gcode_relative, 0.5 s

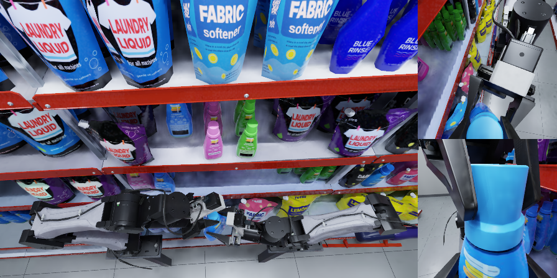R 25 0 251, 24 97 1, 97 -24 3, 60. L 26 -2 325, 12 -78 -62, -98 -18 4, 33. Camera -136 -3 969, 54 1 -84, -3 -100 -3

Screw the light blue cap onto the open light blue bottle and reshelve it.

T1 G91 G1 X-0.9 Y-0.3 Z0.1 A0.1 B0.5 C15.8 S19.7
T2 G91 G1 X0.4 Y0.1 Z0.9 A-0.6 B-0.2 C-19.0 S28.7
